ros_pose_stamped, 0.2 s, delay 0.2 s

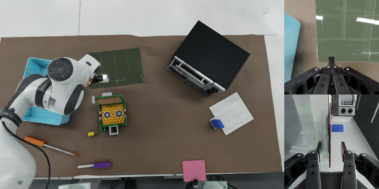R 122 -265 0, 96 -27 2, -1 2 100, 40. L 638 250 116, 13 3 -99, 11 -99 -1, 0. Camera 458 19 877, 14 -1 -99, -1 -100 1
right_pose: {position: {x: 0.1225, y: -0.2649, z: -0.0004}, orientation: {x: 0.557, y: 0.426, z: 0.426, w: 0.572}}
right_gripper: {position: 0.0397}
left_pose: {position: {x: 0.6376, y: 0.2505, z: 0.1161}, orientation: {x: -0.996, y: -0.056, z: -0.068, w: 0.010}}
left_gripper: {position: 0.0005}

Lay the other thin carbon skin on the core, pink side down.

right_pose: {position: {x: 0.1235, y: -0.2682, z: -0.0024}, orientation: {x: 0.563, y: 0.422, z: 0.425, w: 0.569}}
right_gripper: {position: 0.0402}
left_pose: {position: {x: 0.6377, y: 0.2503, z: 0.1162}, orientation: {x: -0.996, y: -0.056, z: -0.068, w: 0.010}}
left_gripper: {position: 0.0000}
